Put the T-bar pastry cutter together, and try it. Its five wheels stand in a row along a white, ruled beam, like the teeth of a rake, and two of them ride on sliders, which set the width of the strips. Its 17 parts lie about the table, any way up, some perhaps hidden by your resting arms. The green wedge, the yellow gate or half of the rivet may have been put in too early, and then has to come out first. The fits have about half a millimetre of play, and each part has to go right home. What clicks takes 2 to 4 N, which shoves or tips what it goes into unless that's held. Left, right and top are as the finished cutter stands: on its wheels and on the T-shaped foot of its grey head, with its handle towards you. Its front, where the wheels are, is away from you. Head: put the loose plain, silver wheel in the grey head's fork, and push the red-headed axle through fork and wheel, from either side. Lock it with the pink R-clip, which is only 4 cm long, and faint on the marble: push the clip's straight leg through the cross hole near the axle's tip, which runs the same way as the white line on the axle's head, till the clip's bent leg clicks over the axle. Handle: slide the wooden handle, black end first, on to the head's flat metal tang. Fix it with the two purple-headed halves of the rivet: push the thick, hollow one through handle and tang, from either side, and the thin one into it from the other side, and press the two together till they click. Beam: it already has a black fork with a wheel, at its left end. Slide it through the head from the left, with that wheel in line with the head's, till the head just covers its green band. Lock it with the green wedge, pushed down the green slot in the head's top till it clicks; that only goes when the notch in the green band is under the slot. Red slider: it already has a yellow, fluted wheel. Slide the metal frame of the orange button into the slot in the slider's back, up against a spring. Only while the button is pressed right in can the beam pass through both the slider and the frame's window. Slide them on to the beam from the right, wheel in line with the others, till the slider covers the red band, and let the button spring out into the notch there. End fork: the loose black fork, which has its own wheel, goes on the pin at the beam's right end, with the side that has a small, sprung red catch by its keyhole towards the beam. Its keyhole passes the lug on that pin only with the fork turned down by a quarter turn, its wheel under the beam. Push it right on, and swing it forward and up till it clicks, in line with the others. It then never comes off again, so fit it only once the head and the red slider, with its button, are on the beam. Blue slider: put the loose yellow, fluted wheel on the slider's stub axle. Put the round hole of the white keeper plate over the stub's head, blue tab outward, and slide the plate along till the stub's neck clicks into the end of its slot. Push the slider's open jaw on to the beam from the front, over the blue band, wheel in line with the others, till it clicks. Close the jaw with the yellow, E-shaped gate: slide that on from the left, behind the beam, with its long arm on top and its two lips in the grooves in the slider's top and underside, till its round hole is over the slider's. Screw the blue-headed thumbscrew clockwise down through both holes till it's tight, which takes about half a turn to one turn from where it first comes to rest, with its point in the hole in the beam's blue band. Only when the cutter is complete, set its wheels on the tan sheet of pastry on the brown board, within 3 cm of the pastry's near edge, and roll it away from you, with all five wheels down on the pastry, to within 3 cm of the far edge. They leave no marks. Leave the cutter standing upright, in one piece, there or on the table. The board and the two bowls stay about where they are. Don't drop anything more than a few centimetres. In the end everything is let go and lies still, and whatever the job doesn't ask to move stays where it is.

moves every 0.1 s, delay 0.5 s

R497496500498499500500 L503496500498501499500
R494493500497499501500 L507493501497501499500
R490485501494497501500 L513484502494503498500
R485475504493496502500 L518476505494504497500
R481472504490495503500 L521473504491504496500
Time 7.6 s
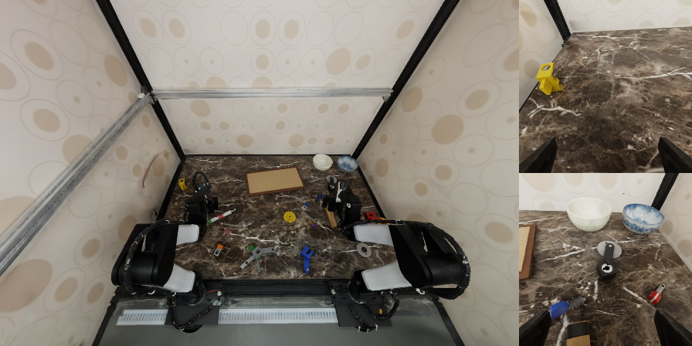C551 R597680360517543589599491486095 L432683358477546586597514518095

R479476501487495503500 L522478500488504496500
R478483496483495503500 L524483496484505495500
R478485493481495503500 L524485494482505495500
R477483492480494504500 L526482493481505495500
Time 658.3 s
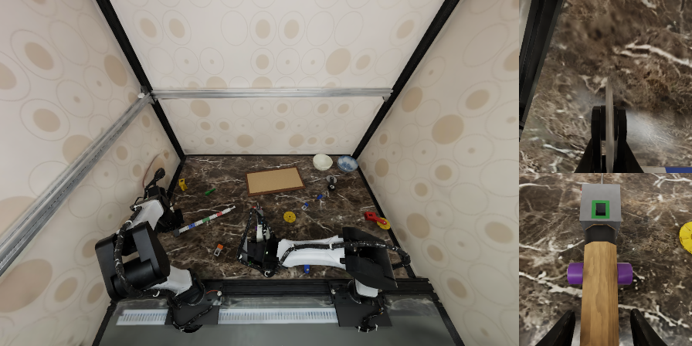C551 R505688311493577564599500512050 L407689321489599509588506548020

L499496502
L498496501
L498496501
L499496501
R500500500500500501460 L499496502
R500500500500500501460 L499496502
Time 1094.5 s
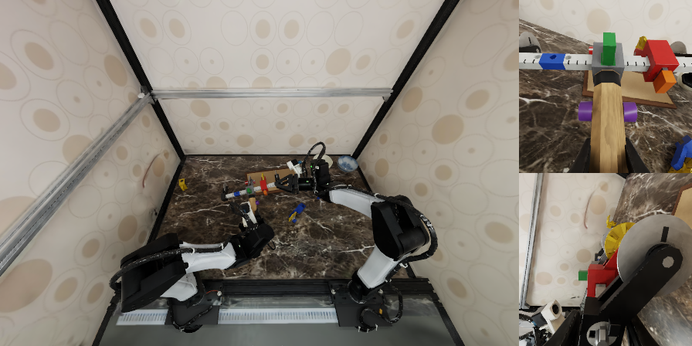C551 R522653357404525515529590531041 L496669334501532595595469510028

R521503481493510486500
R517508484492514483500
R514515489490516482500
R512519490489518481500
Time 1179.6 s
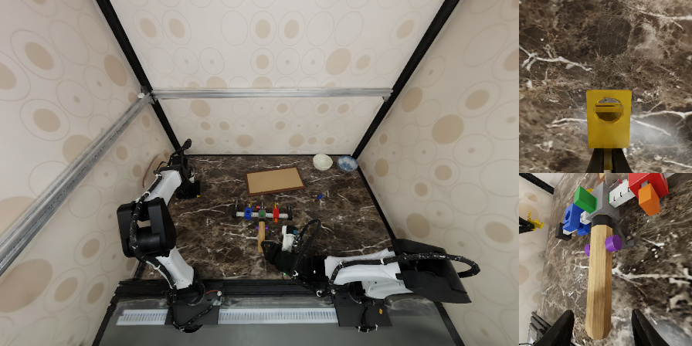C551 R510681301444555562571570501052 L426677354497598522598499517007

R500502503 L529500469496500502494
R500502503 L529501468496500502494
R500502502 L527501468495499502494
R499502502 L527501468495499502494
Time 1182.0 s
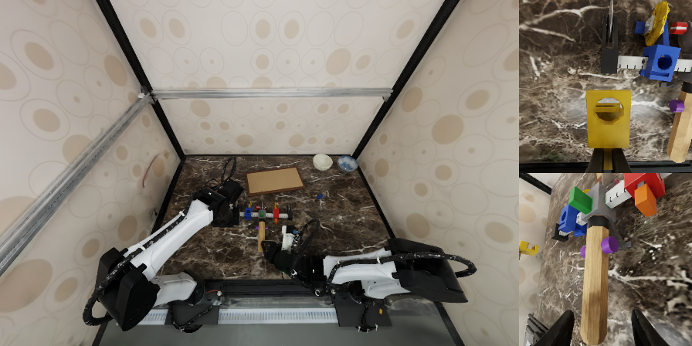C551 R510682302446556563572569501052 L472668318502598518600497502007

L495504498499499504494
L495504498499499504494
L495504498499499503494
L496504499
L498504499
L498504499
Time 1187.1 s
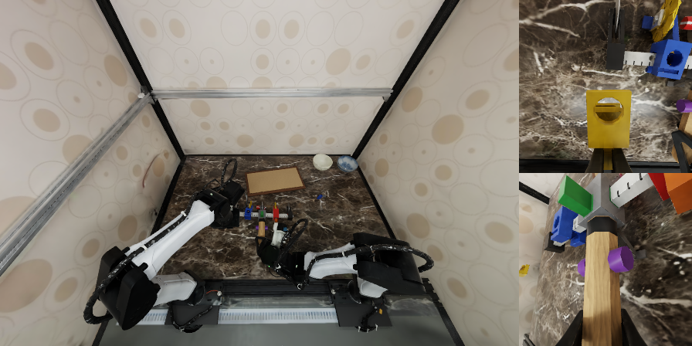C551 R502688309449554568571571497028 L470669318499599517600501503007

hold
L505506494500501501494
L509513487501502501494
L513523481501503501494
L514527480501503501494
L514522486
L513515492504500498494
L510511502504499498494
L507509509503499498494
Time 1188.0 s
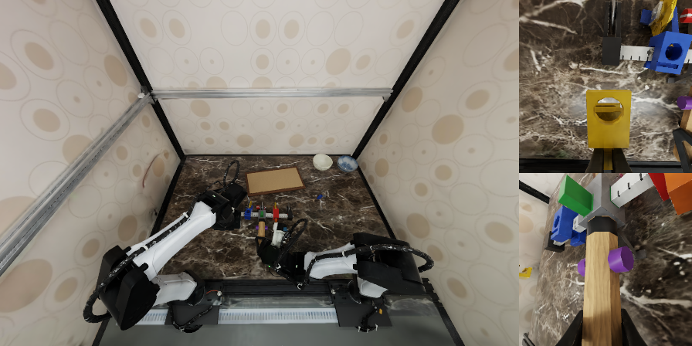C551 R502688309449554567571571497028 L472673314497599515600503500007

L506508512503499499494
L505509511
L504507511
L503504512
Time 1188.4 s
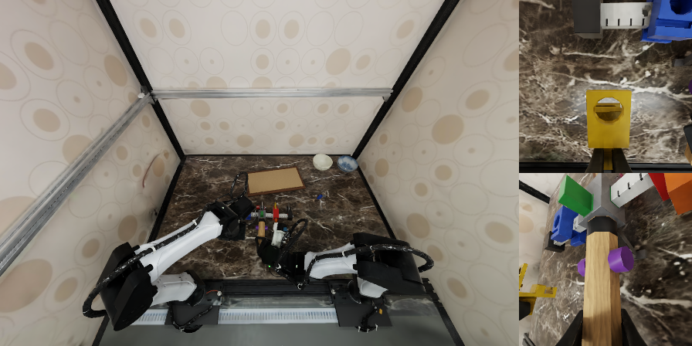C551 R502688309449553567571571497028 L476679309496599516600504496007

L502502513
L502500513
L502498511
L502498508
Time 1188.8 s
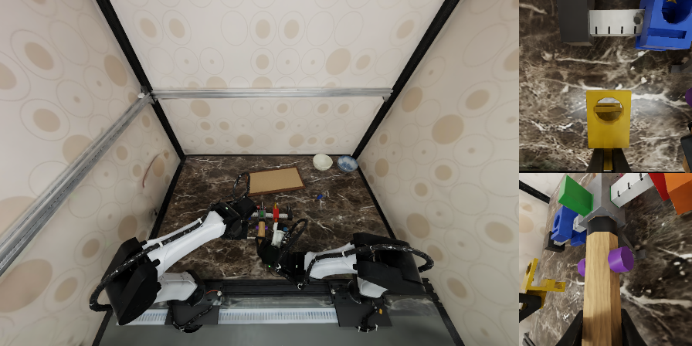C551 R502688309449553567571571497028 L478681312496599517600504496007

L502499506
L501499505
L501499505
L501499505
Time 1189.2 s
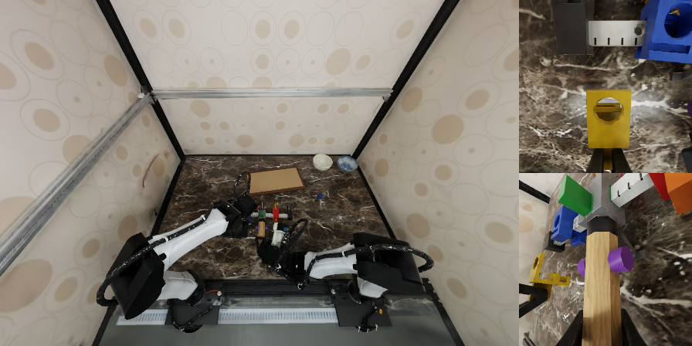C551 R502688309449553567571571497028 L478682314496599517600505497007

L501499505
L501499504
L501499504
L502499502
L501499502
L501499502
L501499502
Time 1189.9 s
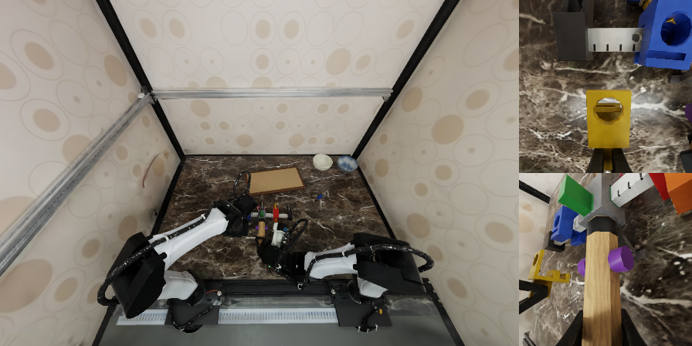C551 R502688309449553567571571497028 L478682315496598517600504497007

L501499502
hold
L501501505502500499494
L502503507503501498494
L502504508504501498494
L501506507504501499494
L500508506504500499494
L498510506504500500494
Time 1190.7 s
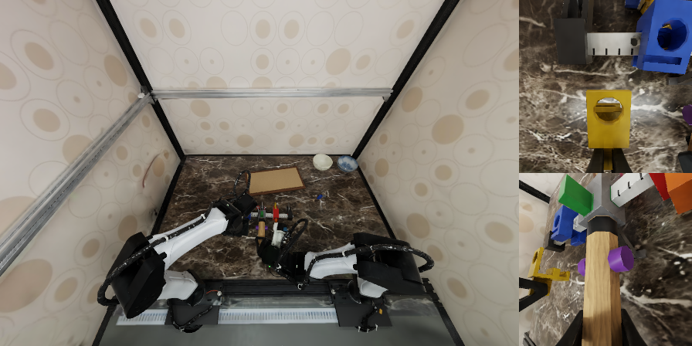C551 R502688309449554567571571497028 L478682316497598518600504497007

L498509503
L498507501
L498506499
L497506498
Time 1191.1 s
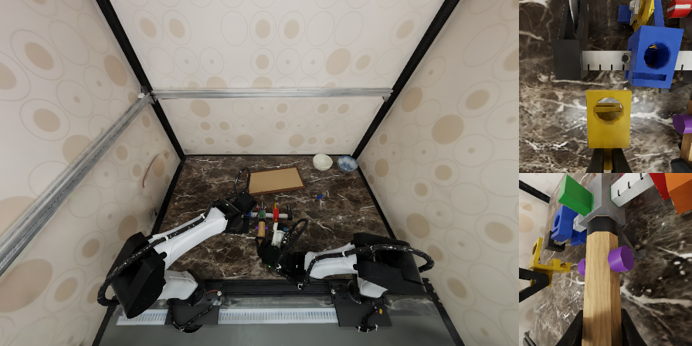C551 R502688309449554567571571497028 L479682319500597523600501496007

L497506497
L497505497
L498504497
L498504497
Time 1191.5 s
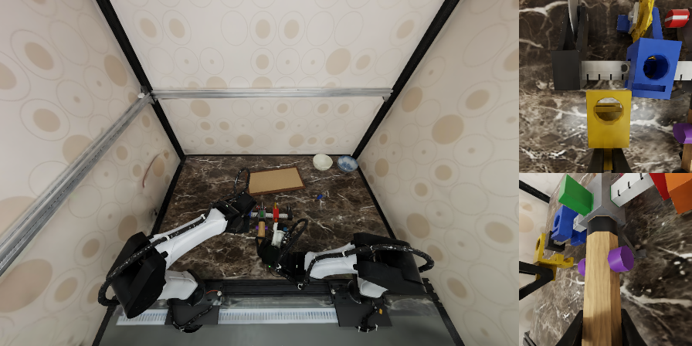C551 R502688309449554567571571497028 L480683320501597526600500497007

L497504497
L497504497
L498504497
L498503497
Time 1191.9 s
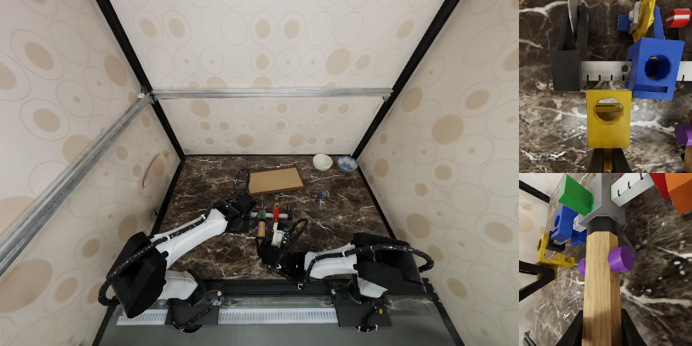C551 R502688309449554567571571497028 L479683320500597526600501496007

L498503497
L498503497
L498503497
L498503497
L498503497
L499502498
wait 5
L500500504
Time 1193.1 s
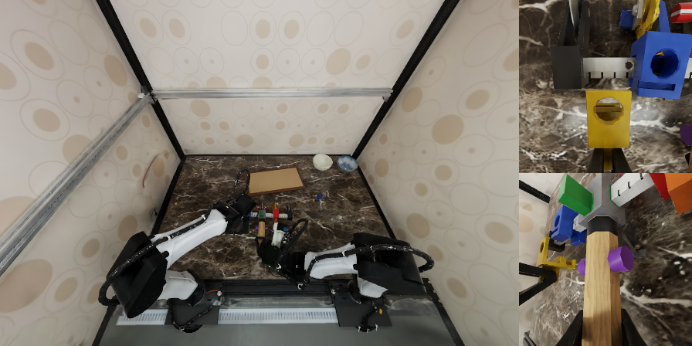C551 R502688309449554567571571497028 L479684320499597525600501496007

L501500509
L501500512
L502498514
L504494515
L506493515502501497494
L506493515502501497494
L505494514501501497494
L506495512501501497494
L506495509501501497494
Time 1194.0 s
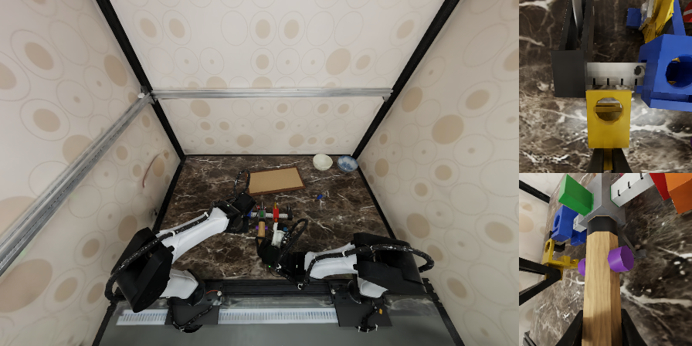C551 R502688309449554567571571497028 L478686322498597524600503497007

L506495506501501497494
L506495505
L506495505
L506495505
